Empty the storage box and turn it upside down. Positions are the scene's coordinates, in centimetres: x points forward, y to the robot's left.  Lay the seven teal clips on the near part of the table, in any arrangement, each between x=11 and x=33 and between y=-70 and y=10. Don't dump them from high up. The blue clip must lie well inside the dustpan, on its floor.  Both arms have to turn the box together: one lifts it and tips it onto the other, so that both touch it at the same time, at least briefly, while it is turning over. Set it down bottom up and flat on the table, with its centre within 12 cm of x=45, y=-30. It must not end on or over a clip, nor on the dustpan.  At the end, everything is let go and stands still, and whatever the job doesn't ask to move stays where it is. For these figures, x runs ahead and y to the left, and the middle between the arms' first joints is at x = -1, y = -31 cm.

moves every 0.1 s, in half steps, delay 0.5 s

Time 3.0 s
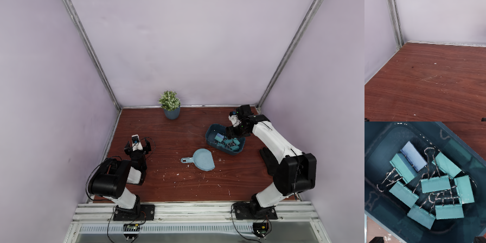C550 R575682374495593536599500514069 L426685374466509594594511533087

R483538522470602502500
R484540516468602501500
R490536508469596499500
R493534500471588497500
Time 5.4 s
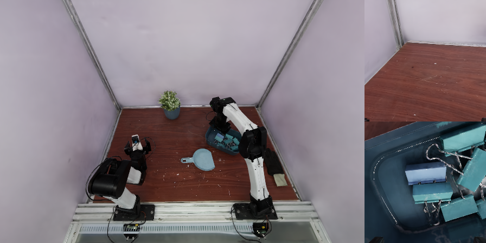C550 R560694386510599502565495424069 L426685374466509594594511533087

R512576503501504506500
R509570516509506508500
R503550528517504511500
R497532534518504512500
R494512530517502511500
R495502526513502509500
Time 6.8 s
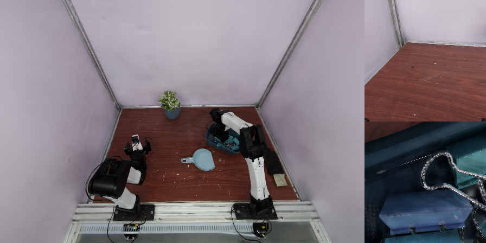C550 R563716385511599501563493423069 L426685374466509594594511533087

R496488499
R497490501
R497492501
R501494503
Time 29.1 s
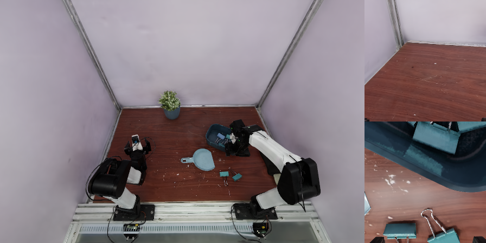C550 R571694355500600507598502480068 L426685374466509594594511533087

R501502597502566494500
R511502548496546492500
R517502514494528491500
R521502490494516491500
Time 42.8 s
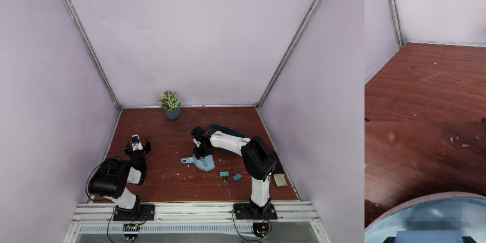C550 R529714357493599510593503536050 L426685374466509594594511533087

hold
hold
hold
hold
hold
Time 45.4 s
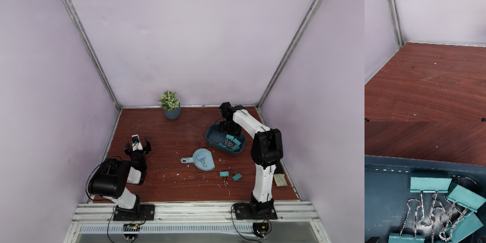C550 R579697384524596514588485454074 L426685374466509594594511533087

R502486501
R500492500
hold
hold
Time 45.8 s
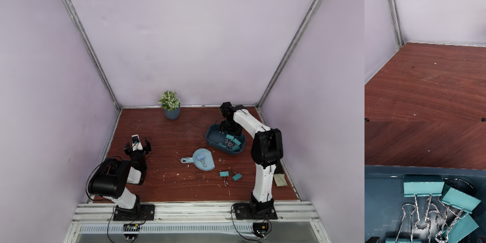C550 R580696384526596514587483453074 L426685374466509594594511533087

hold
hold
R510524514
R521550526502498501500
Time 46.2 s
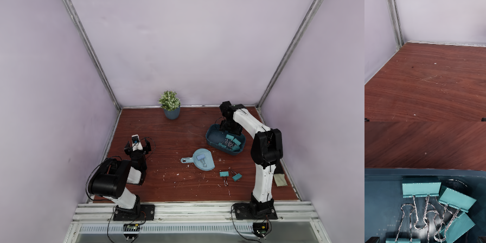C550 R580695384528595514586482451074 L426685374466509594594511533087

R531580533
R538606537
R530608527494496501500
R517594521496494502500
R506568513499494502500
R501550510501494503500
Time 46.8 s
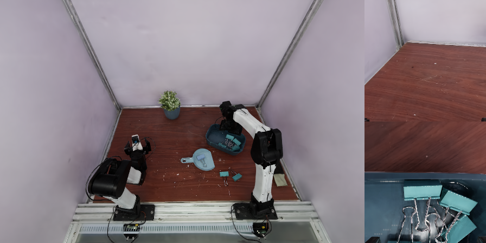C550 R581697387527595516586484451074 L426685374466509594594511533087

R498538506501494503500
R500532500
R499528497496496502500
R501526496494496501500
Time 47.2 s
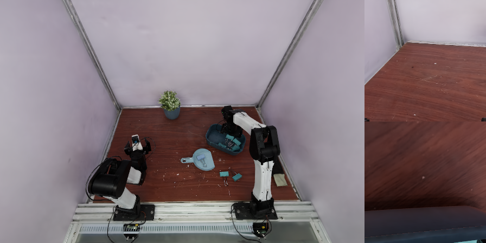C550 R585710389528595514585482451074 L426685374466509594594511533087

R502526494494496501500
R502526494494496501500
R502524494494498501500
R501518496
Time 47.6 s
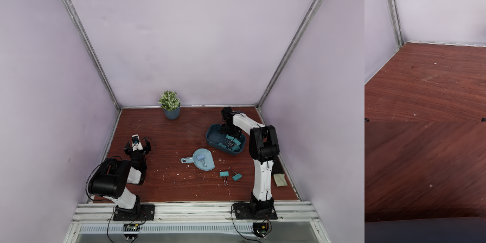C550 R585711391528595516586483451074 L426685374466509594594511533087

R499510497
R499504497
R498502496
R498502496
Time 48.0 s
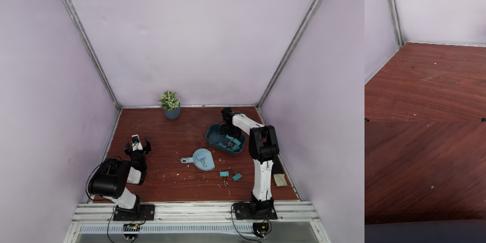C550 R585713390528595515586482453074 L426685374466509594594511533087

R498502496499500502495
R499502497499500502495
R499502497499500502492
R501500496497500501492
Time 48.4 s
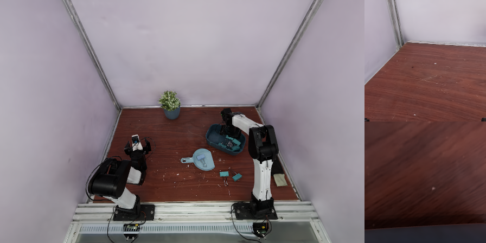C550 R585714390528595515586482453074 L426685374466509594594511533087

R502500494497500501492
R502500497498500499492
R501498498500500500492
R501498498500500500492
R500498500500500500492
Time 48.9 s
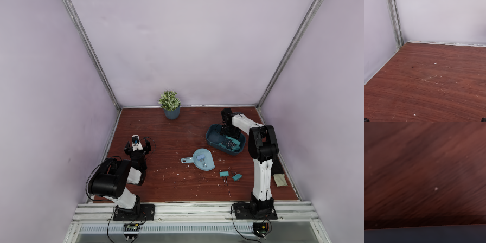C550 R585715391527595515587483453065 L426685374466509594594511533087

R500498500500500500492
R500498500500500500492
R500496500500500500495
R500498500500500500495
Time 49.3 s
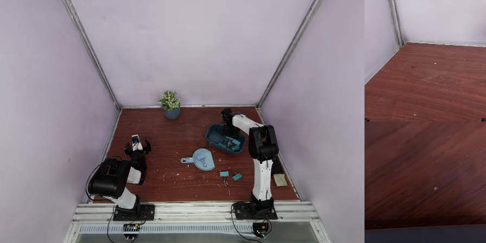C550 R585715390527595515587483453054 L426685374466509594594511533087

R500498500500500500506
hold
R502476494
R502456487
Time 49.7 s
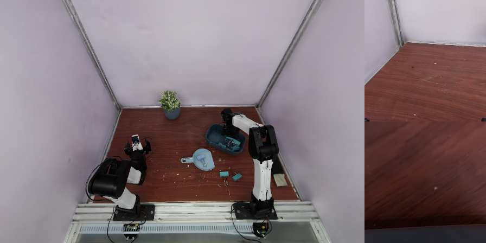C550 R585715390526595515587483453051 L426685374466509594594511533087

R506420470
R506386456
R516360441508496503500
R523352429511494505500
R532378420509490508500
R533406421506488509500
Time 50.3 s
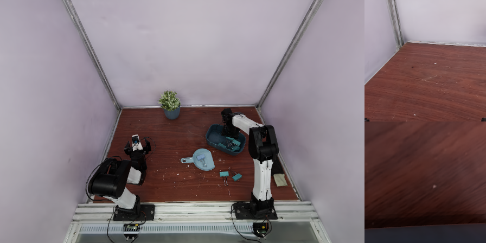C550 R585714388527596512586482453051 L426685374466509594594511533087

R520448448503490507500
R507472476502492504500
R497484498505494503500
R495488504506496502500
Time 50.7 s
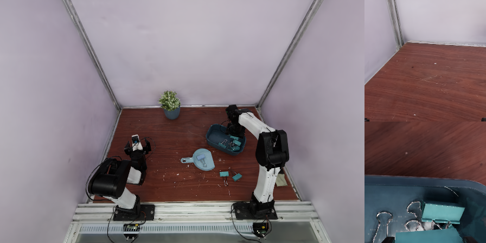C550 R588695378524596515588485454051 L426685374466509594594511533087

R495486504506496502500
R496484507507498500500
R498484506507498500500
R498484506507500500500
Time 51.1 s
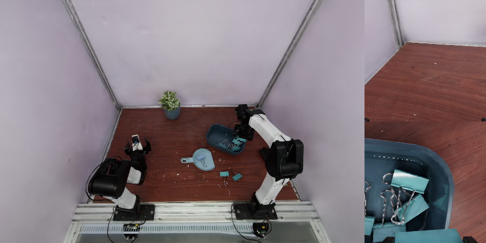C550 R592690371522597513589486457051 L426685374466509594594511533087

R498486506507500500500
R498490506
R498496506
R499500504
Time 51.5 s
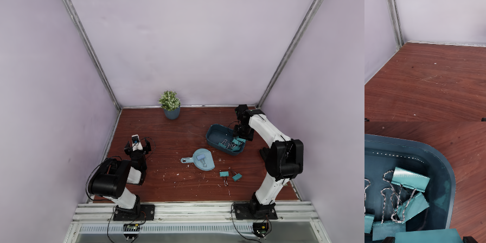C550 R592690371521597513590486458051 L426685374466509594594511533087

hold
hold
hold
hold
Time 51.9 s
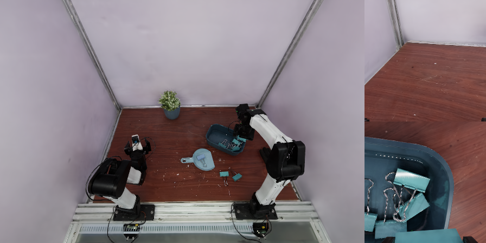C550 R592688371521596516590487458051 L426685374466509594594511533087

hold
R508502469501496503500
R518502440500492507500
R533500397501486513500
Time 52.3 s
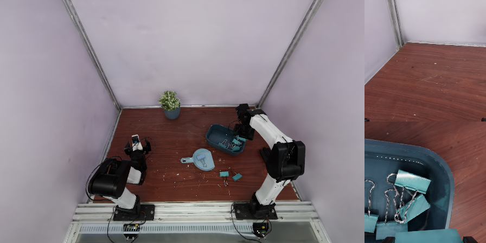C550 R591688372521596516590488458051 L426685374466509594594511533087

R539492380503482517500
R540516378505480518500
R532544387503476517500
R518592423500478514500
R507620457501482510500
R497614493503486507500
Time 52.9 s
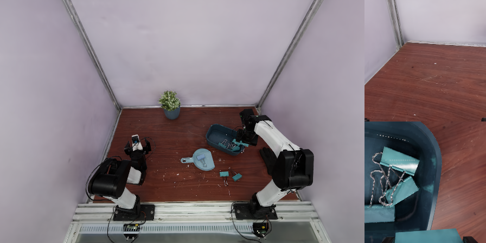C550 R596689357517597517592491461051 L426685374466509594594511533087

R497594512508490506500
R498568528512494503500
R500558529511496502500
R500540522508498503500
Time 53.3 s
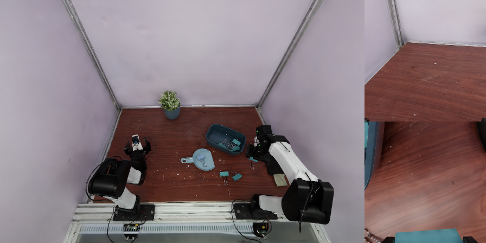C550 R602700339510598516594496466051 L426685374466509594594511533087

R501522517
R499510512
R499510504
R498512499
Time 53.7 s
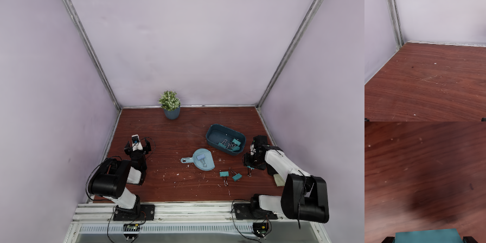C550 R601713338508598518595497470051 L426685374466509594594511533087

R498512496497498505500
R499512494495498504500
R499508494
R498504496
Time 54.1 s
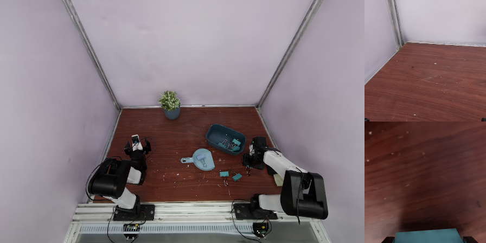C550 R601714341509597522595498470051 L426685374466509594594511533087

hold
hold
R498502499499500502518
R498502499499500502518
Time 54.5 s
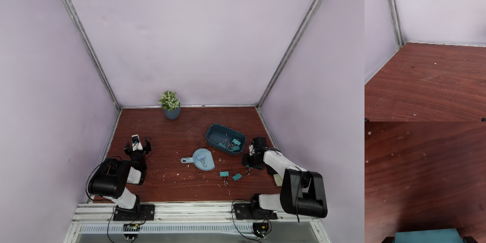C550 R601716341507598521596499471051 L426685374466509594594511533087

R499502497500500500512
hold
hold
R502496504
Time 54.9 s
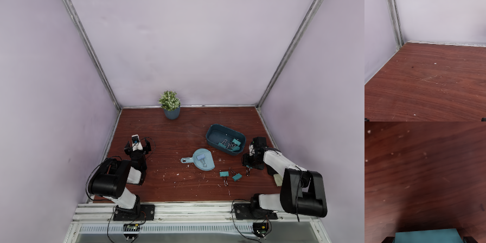C550 R601716341507598521596499471057 L426685374466509594594511533087

R502496504
R502496504
R502466504
R499438504500502500500
